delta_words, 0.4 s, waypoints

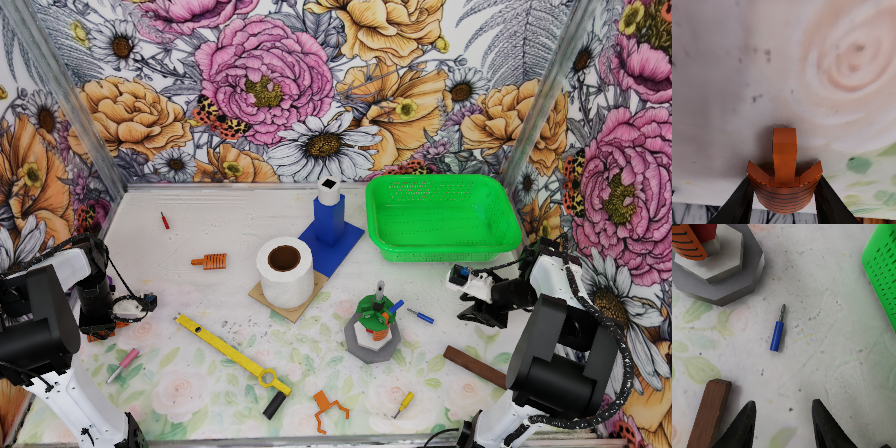R 279 784 434, -53 82 23, 32 -6 94, 41. L -525 860 425, -24 97 -9, 31 -1 -95, 43. Camera 876, 0 76 65, 100 0 0

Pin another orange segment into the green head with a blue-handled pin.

R right 5 down 31 near 10 tipaway 3 cw 13 tipleft 9 close 1 L right 0 close 43
